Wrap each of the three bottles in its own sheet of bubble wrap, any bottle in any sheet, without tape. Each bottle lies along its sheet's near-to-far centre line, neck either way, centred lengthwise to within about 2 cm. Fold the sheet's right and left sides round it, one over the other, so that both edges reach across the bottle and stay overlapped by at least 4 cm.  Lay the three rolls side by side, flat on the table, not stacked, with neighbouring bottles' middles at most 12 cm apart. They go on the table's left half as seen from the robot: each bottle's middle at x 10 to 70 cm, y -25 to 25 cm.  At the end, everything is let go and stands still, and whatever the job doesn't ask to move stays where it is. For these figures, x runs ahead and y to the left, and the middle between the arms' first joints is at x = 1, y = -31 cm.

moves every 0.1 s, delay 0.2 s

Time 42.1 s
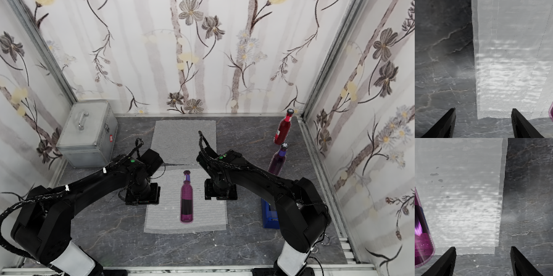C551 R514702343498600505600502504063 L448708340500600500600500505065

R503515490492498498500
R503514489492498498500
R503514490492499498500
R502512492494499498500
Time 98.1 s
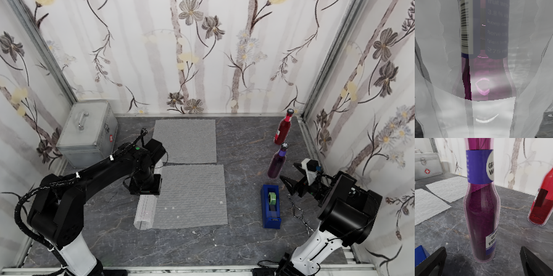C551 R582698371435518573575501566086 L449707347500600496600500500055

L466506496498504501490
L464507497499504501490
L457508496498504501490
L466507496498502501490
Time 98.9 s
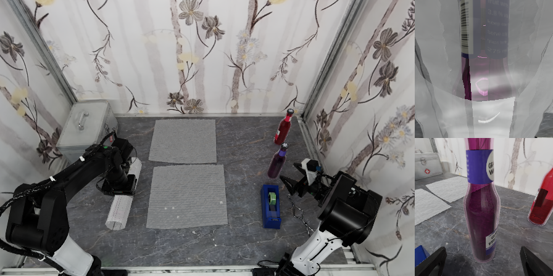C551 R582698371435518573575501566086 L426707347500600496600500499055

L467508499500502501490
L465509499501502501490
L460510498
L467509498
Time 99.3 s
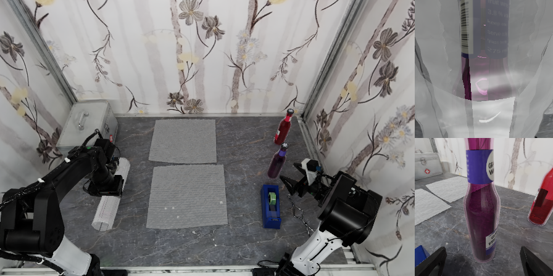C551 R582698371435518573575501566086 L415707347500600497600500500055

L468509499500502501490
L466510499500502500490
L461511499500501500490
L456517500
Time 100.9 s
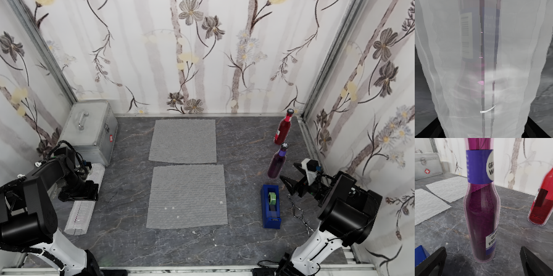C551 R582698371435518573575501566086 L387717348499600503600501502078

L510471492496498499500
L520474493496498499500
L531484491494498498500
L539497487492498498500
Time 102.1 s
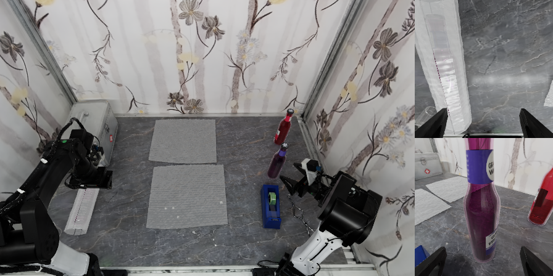C551 R582698371435518573575501566086 L405694349499600506600501500084

L502514494493498499500
L502514495494498499500
L502513496495499499500
L501512497495499499500
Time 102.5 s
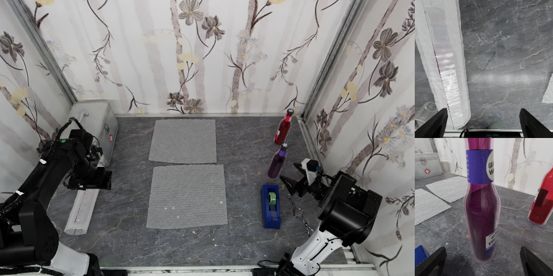C551 R582698371435518573575501566086 L406694348499600504600501502084

L501509497497500499500
L501505499
L501502499
hold
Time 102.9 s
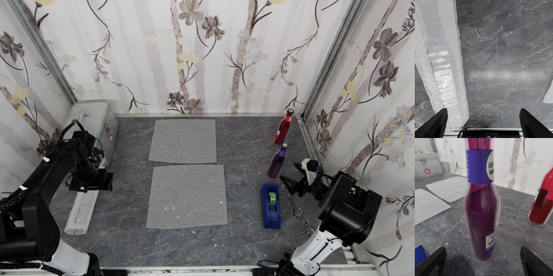C551 R582698371435518573575501566086 L406697347500600500600500503084

hold
hold
hold
hold
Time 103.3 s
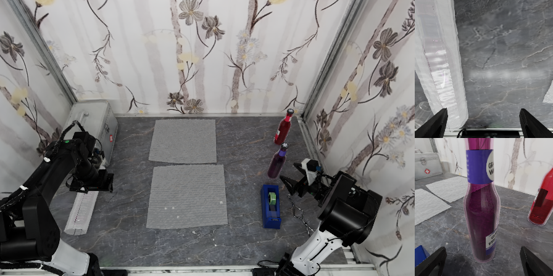C551 R582698371435518573575501566086 L406697347500600500600500503084

hold
R491503511
R481505522
R482505521
R480504526
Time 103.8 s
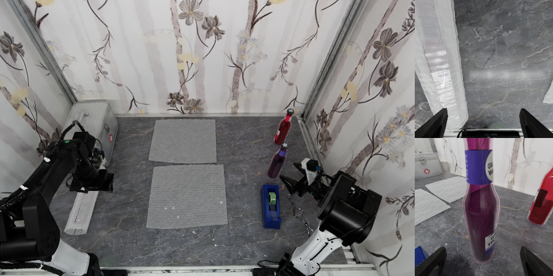C551 R581699372434518573575501567086 L406697347500600500600500503084

R483501531502504499500
R487501526502504499500
R492498518502503500476
R500500511501504499476
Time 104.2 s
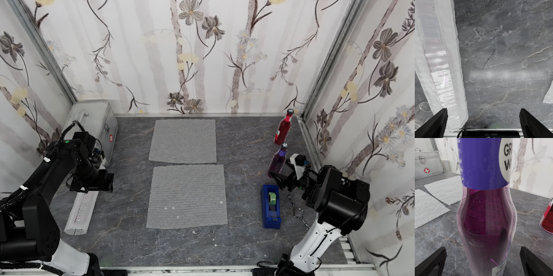C551 R573701379433518572573502568086 L406697347500600500600500503084

R503501507501503498468
R503500505501502499480
R501499504501501499478
R501499503501501499482
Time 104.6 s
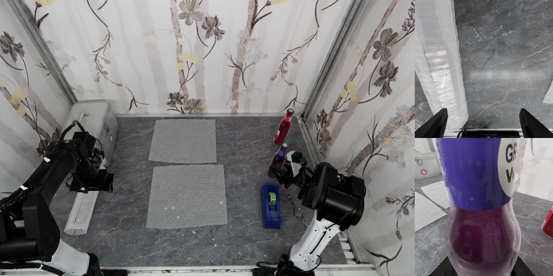C551 R572701381434518573574502567051 L406697347500600500600500503084

R500484503501501499482
R500469503501501499482
R500464503
R497451502502500498490
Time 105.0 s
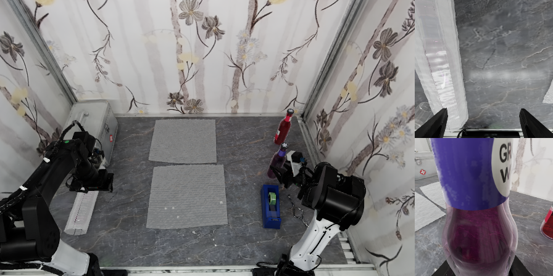C551 R572701382435519573575503566049 L406697347500600500600500503084

R493439503505499496490
R493442504507498496490
R481445503506499493490
R472453500502501491490
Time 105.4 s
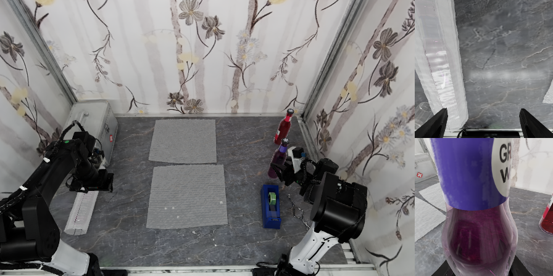C551 R571695381438524574578509562049 L406697347500600500600500503084

R472459499501501492490
R468460498501502490490
R468465499499504489490
R469466500498506489490
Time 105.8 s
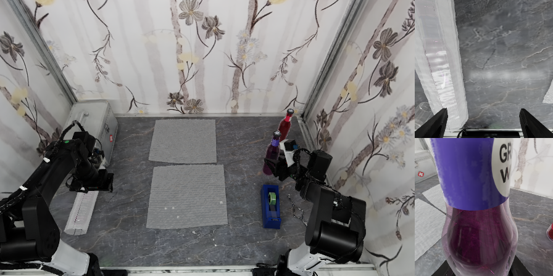C551 R562688380440532573578508561049 L406697347500600500600500503084

R465465498498507489490
R467465499498509488490
R475465501500509490490
R475467501500510491490
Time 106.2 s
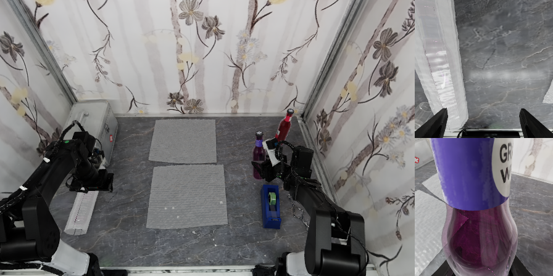C551 R550689376446549568581508558049 L406697347500600500600500503084

R475469500499512491490
R480467503502511493490
R476466502502511494490
R475466503501513494490
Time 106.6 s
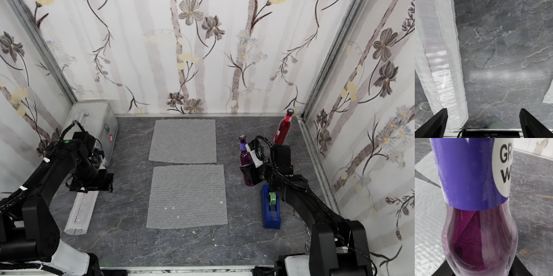C551 R539692371457566562585506553049 L406697347500600500600500503084

R480463507504512496490
R473466506502512497490
R472473506499514497490
R478476507499513498490
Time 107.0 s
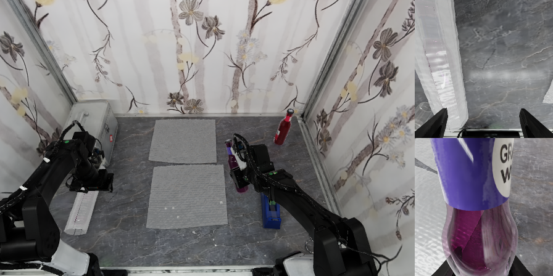C551 R529692365468576556588502548049 L406697347500600500600500503084

R472478504498512499490
R471478502496514499490
R476477505498514499490
R470479502497513500490 L514503497499499500488
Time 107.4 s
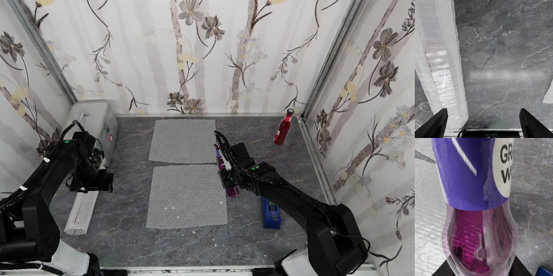C551 R521694362479585548591500541049 L406697347500600500600500503084

R471481499495514499490 L528506494499498500488
R475482500496513499490 L530507493500497501494
R471484498495513500490 L533507494501494501489
R471486494493513499490 L534507495502492501489
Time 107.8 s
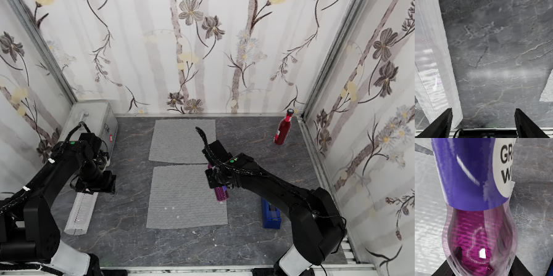C551 R510695359488591539595499532049 L412698345500600499600500500073

R476486496494512499490 L528506497502492501493
R474487494493512499490 L516504499502493500500
R477488492492512499490 L504501503502493500500
R477488492491511500490 L499500504502494500500
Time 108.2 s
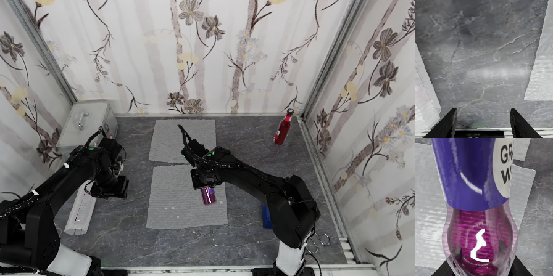C551 R500696356494596528597499524049 L423701342500600498600500500062

R483487493495508501490 L499500504501495501500
R488487492495507501490 L498500503501496501500
R490486492495506501490 L498500503501497501500
R488485494495506501490 L499500503
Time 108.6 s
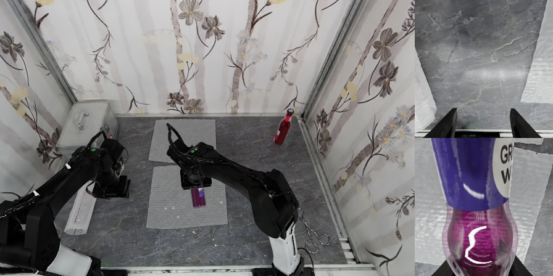C551 R492698354499598520599498516049 L424701343500600499600500504062

R487486495496504502490 L499500502
R490486493497503501490
R492486493497503501490
R492486494497503501490
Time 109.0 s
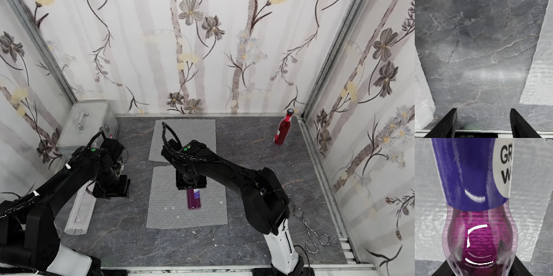C551 R489699353500599514599498511049 L424701343500600500600500506062

R492485495497503502490
R493485496498502502490
R496485496
R499484497
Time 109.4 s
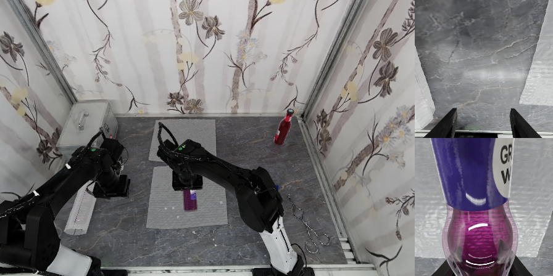C551 R486699351501600509600498508049 L424701343500600500600500506062

R500484497
R500484498
R499484499
R499485499
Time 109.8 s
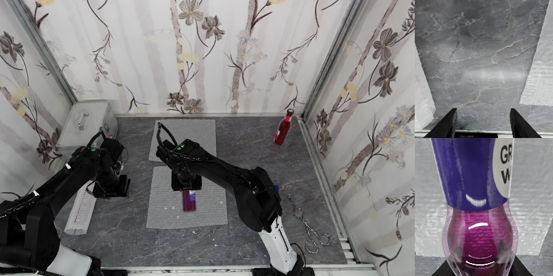C551 R485699351501600508600498507049 L423701343500600500600500506062

R499487499
R501491499
R501493499
R500493500
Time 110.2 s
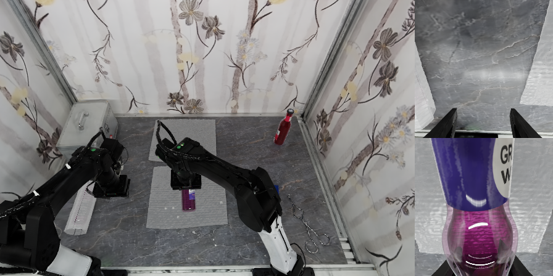C551 R485697351501600508600499508049 L423701343500600500600500506062

R500493501
R499493501
R499494501
R500496501
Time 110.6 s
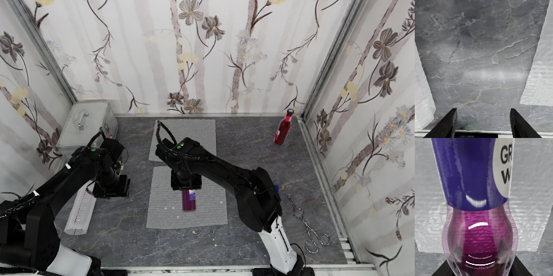C551 R485697350501600508600498508049 L423701343500600500600500506062

hold
hold
hold
hold
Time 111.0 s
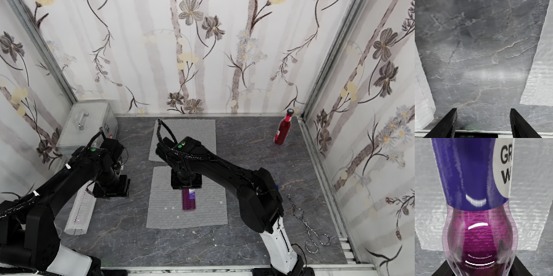C551 R485695350500600509600500508049 L423701343500600500600500506062

R495516502495501499490
R491530503490501499490
R490533503489501499490
R490548502486500497490
R494557501483500495490
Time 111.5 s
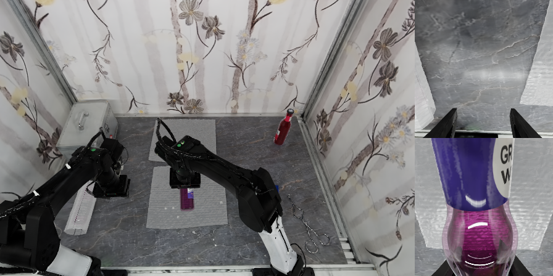C551 R483696351497600507600502508049 L423701343500600500600500506062

R497547502486501496490
R499546501488500497490
R500543500490500497490
R501534499492499498514
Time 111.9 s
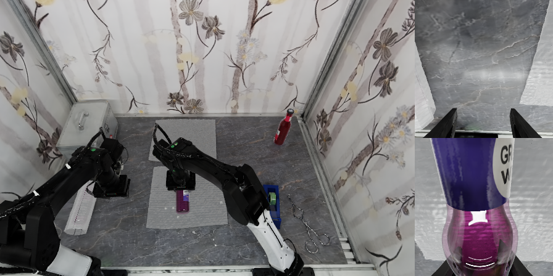C551 R479707352499600497600501506049 L423701343500600500600500506062

R501528499493499497500
R503520498494499497522
R506520497494499496511
R510515484495499495509
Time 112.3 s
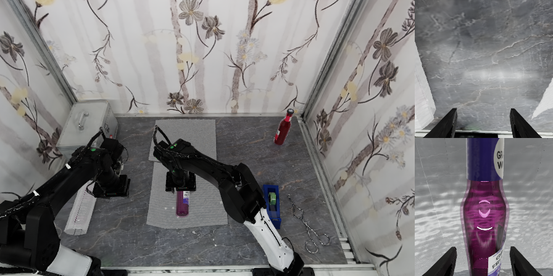C551 R478710353497600495600503506064 L423701343500600500600500506062

R512506473497499494500
R513499466498500494500
R514490464500500495500 L513505495
R518489465502500495500 L527509491
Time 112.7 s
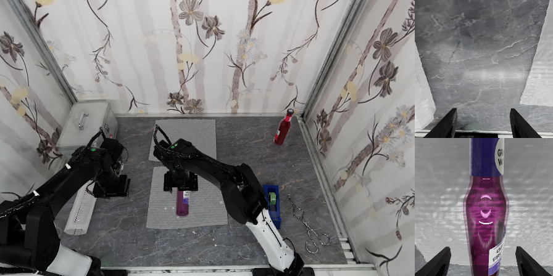C551 R478708351496600495600504506075 L423701343500600500600500506062

R521498472501501493500 L530511490
R533508481500502493500 L533515486
R542516486499502492500 L532516485499496500500
R545521488498502492500 L529516486499496500500
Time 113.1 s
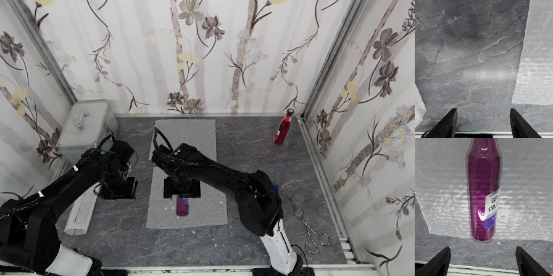C551 R481697341493600499599507508075 L431702342500600501600500503062

R546523495498501493492 L530516486499496500500
R546525501499500494492 L529516487499496500500
R548529501498499494500 L529516487499496500500
R537527500498499493500 L521513489499496500500
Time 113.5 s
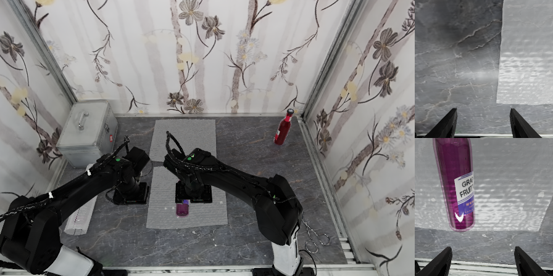C551 R492696337495600500600505506070 L441705339500600501600500503062

R530527500498498494495 L510510492499496500500
R526527500497497494495 L502507494499496500500
R528529498496497494500 L499506495498497500500
R528528498496498494500 L499506494
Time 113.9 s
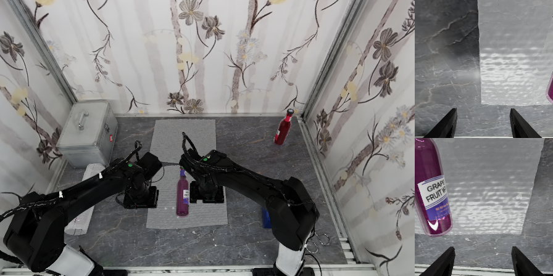C551 R502699338495600502600505505065 L448707337500600501600500504062

R524526497496498494500 L498506494
R520524496496498494500 L498506494
R518523496496498494500 L499505494
R519523496496499494500 L500503496
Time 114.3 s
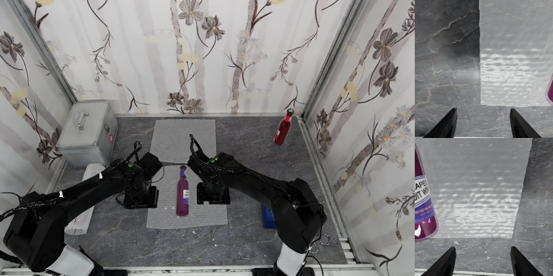C551 R507701338495600502600505506063 L448708336500600501600500505062

R521523495496499494500 L500501498
R521523495496499494500
R518522495495499494500
R514521495495499494500
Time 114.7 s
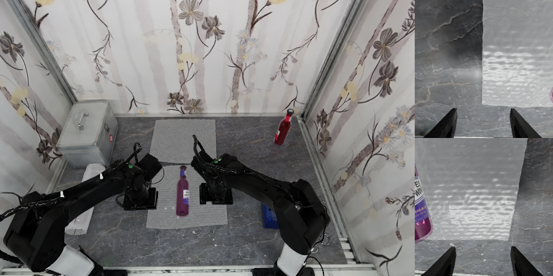C551 R510703339495600502600505506063 L447709336500600500600500506062

R512520495495499494500
R512521494495499494500
R512520494495499494500
R512521493495499494500
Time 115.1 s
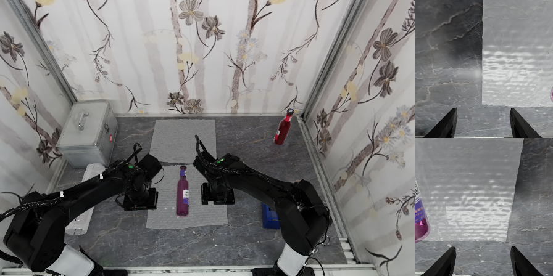C551 R511703339494600503600505506063 L447709335500600500600500506062

R511518494495499494500
R508514496496499495500
R504510498497500496500
R503506498
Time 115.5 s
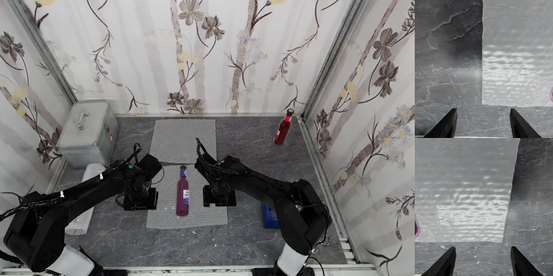C551 R513706338497600501600503507063 L447709335500600500600500506062

R502503498
R501501499
hold
hold
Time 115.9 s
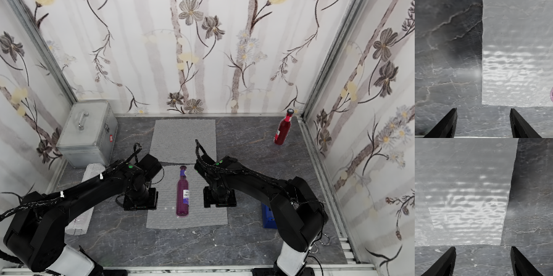C551 R513708338500600499600500507063 L447709335500600500600500506062

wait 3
R486494505500500501505 L490499500
R473489509500500501505 L480497499
R465484513 L474496499
R458484514 L471491499
R459486512 L471489499502503500500
R463491510 L472490498502503500500
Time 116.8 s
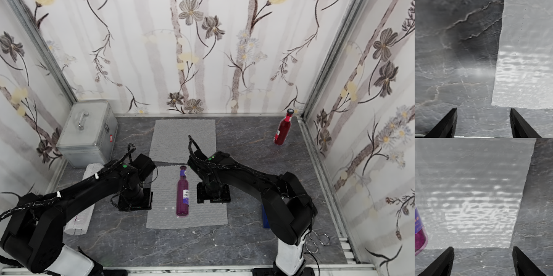C551 R506706342500600499600500507068 L442710335499600498600501508062

R463494510499501499507 L482493497501503500500
R462496510499501499507 L491495498501503500500
R463497511 L497496499501503500500
R464502511 L498496499
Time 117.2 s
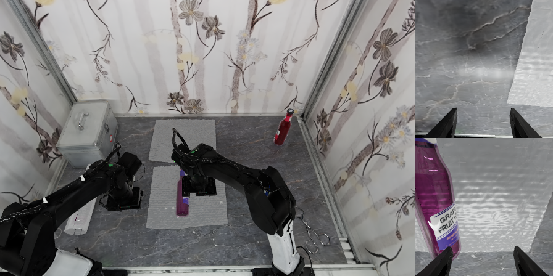C551 R494704347499600500600501507073 L434708335500600499600500509062

R465506510 L498496499
R474517506 L498496499
R483527501 L499497500
R494534497 L499498500
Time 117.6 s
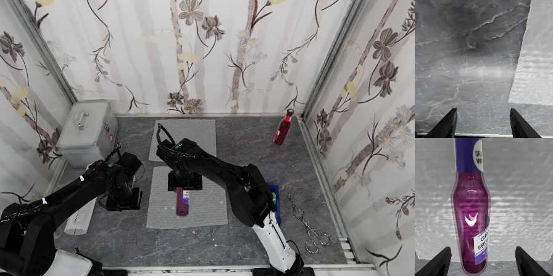C551 R481706352499600500600501507074 L434708335500600499600500507062

R495539498
R494529499
R492517501
R491505502502500503482
